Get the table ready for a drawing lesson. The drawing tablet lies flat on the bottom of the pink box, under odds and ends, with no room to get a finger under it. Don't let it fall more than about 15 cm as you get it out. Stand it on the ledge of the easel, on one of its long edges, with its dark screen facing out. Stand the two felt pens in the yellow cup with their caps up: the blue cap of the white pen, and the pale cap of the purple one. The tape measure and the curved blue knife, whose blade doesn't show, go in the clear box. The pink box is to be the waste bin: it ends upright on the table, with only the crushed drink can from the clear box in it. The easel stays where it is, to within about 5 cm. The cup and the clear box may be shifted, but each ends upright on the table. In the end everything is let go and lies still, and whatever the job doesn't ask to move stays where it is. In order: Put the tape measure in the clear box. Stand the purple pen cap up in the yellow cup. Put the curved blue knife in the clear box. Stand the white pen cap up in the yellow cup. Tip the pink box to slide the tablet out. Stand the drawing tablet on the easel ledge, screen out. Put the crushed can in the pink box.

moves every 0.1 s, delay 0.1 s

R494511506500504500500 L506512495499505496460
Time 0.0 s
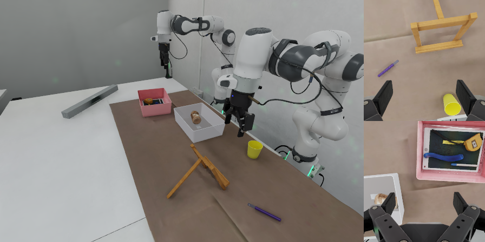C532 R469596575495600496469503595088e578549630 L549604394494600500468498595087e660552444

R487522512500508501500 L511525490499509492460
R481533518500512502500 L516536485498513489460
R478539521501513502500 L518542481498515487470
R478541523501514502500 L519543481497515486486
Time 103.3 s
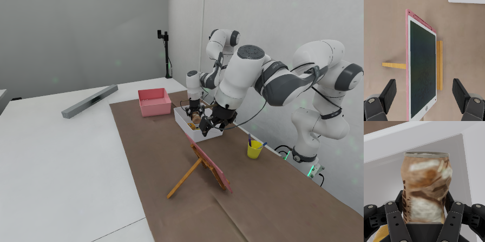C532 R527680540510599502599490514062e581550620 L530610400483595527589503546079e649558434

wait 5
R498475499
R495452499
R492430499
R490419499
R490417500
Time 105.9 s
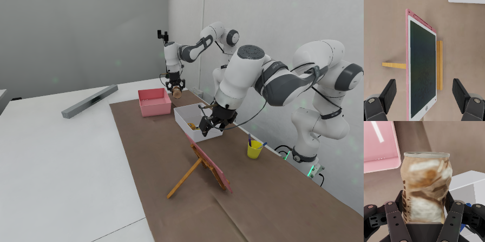C532 R491640563511599500599489512062e582549628 L530610400483595527589503546079e649558434

R445520523502498501490
R444520522502498501490
R444521522502498501490
R444521522502498501490
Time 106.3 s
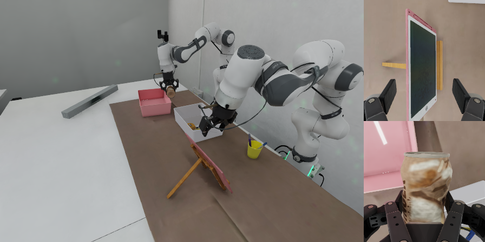C532 R479642571511599500599489512062e575550627 L530610400483595527589503546079e649558434

R444522523502497501490
R444522523502497501490
R445522524502498501490
R446527523502498501490
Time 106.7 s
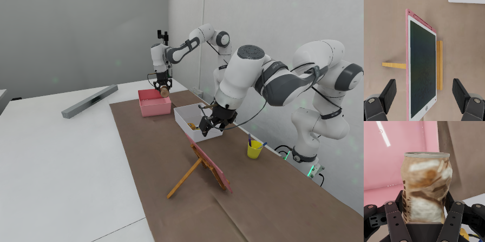C532 R467645578511599500599489512062e567552626 L530610400483595527589503546079e649558434

R448532523502498501490
R455542519502498501490
R460550515502498501490
R469557510503497501490
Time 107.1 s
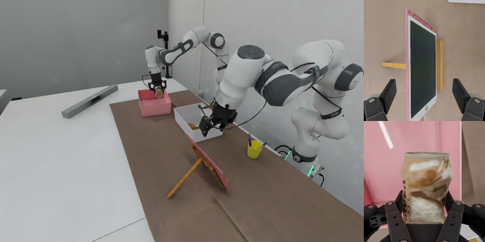C532 R457650584512599499599489512062e558555626 L530610400483595527589503546079e649558434

R476558506503497501490
R482547503503497502490
R486542503502497502490
R489538503502497502490
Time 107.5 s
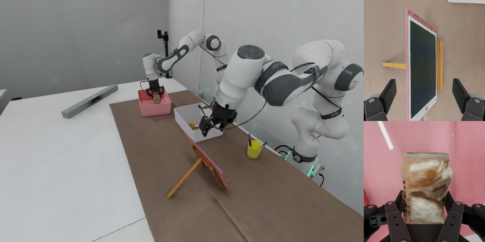C532 R452662585512599499599488512062e552559625 L530610400483595527589503546079e649558434

R492536504502498502490
R493535505503498502490
R493531505503498502490
R493529505503498502490
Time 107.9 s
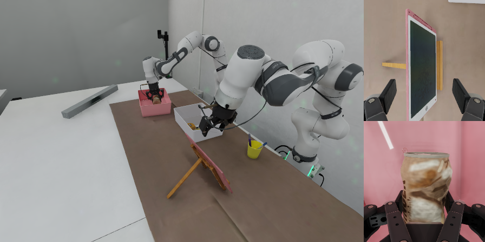C532 R451668585512599499599488512062e549560624 L530610400483595527589503546079e649558434

R493528504502498502490
R493528504502498502490
R494528504502498502490
R494528504503498502490
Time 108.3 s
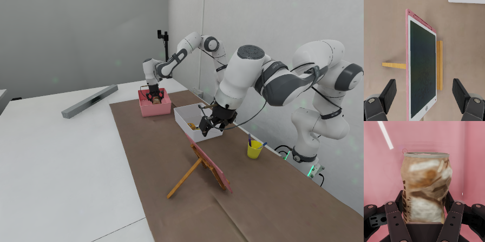C532 R451671585512599499599488512062e548561624 L530610400483595527589503546079e649558434

R494527504503497502490
R494524504503497502490
R494522504502498502490
R494520504502498502490
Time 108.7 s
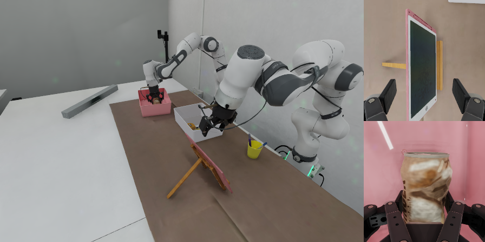C532 R451674585512599499599488512062e547561624 L530610400483595527589503546079e649558434

R494519504502498502490
R494518503502498502490
R494518503502497502490
R495516503502498501490
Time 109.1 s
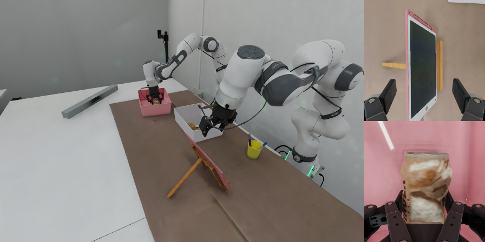C532 R451675586511599500599489512062e547562624 L530610400483595527589503546079e649558434

R497512502
R498505501
hold
R499496499
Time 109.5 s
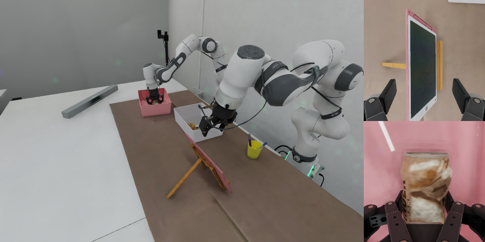C532 R450680586511599501599489513062e545563623 L530610400483595527589503546079e649558434

R499496499
R499496500
R499496500
R500496500
R500497500
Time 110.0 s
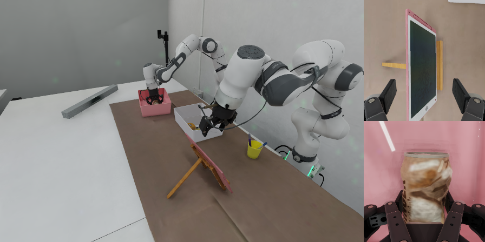C532 R449679586510599501599490514062e545563623 L530610400483595527589503546079e649558434

R501498501
R502499501
R503499501
R503499501
R503499501501500499527
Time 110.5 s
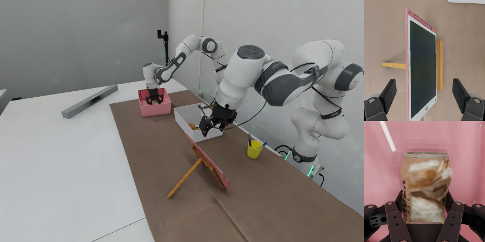C532 R449679586510599501599490514062e545563623 L530610400483595527589503546079e649558434

R502498500501500500527
R501497500500500500527
R501495500500500500519
R499477500500500500506
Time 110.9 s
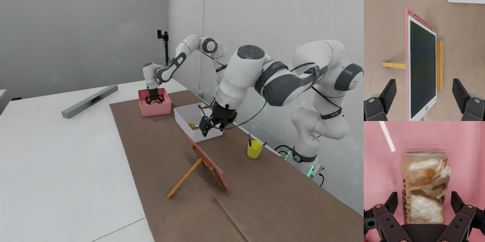C532 R450678586510599502598490514085e545563623 L530610400483595527589503546079e649558434

R497460500
R494445499
R493437499
R493436498
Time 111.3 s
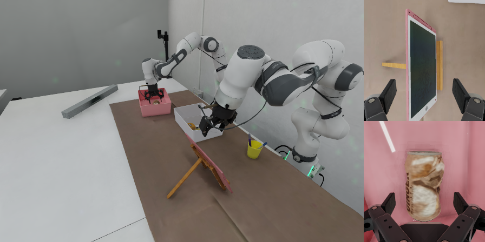C532 R449667586510599502598489514088e548561624 L530610400483595527589503546079e649558434

R493439497
R493442497
R492444496
R493463496
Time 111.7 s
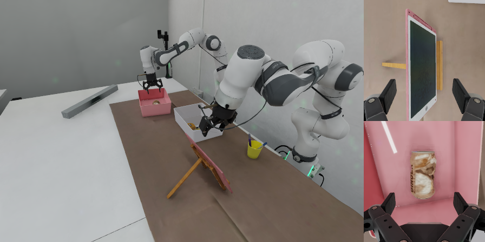C532 R447647587510599503599490514088e552559625 L530610400483595527589503546079e649558434

R494482496
R496498496
R497505496
R497507496
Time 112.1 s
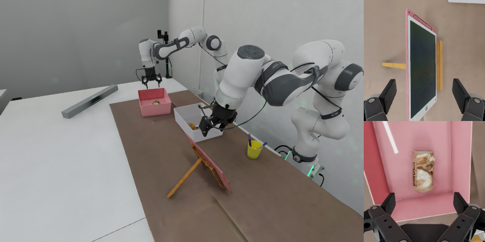C532 R446639587509600503599490514088e552558625 L530610400483595527589503546079e649558434

R497507496
R497506496
R497506496
R497503496
R497501496
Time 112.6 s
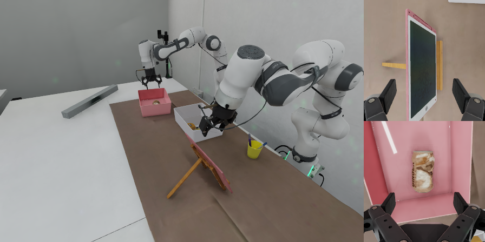C532 R447640586510599503598489514088e552559624 L530610400483595527589503546079e649558434

R497499497
R497498498
R498499499
hold
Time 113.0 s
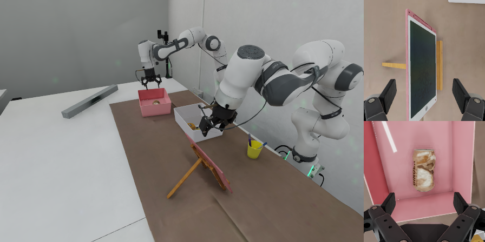C532 R446640586511599502598489514088e551559624 L530610400483595527589503546079e649558434

hold
hold
hold
hold
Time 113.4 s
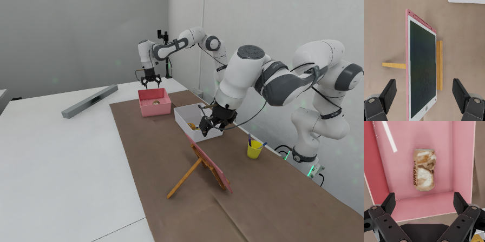C532 R446640586510599502598489514088e551559624 L530610400483595527589503546079e649558434

hold
hold
hold
hold
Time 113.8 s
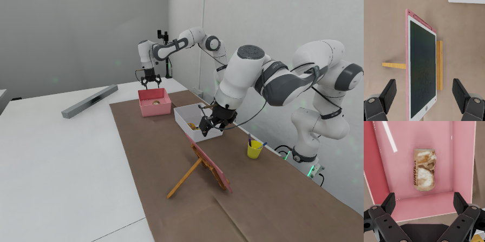C532 R446640586510599502598490514088e551559624 L530610400483595527589503546079e649558434

hold
hold
hold
hold
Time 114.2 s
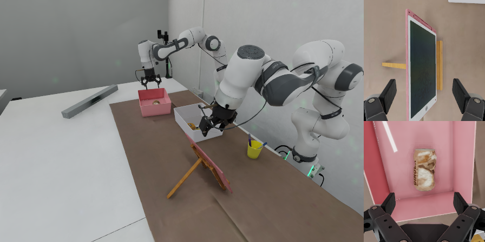C532 R446640586510599502598490514088e551559624 L530610400483595527589503546079e649558434

done
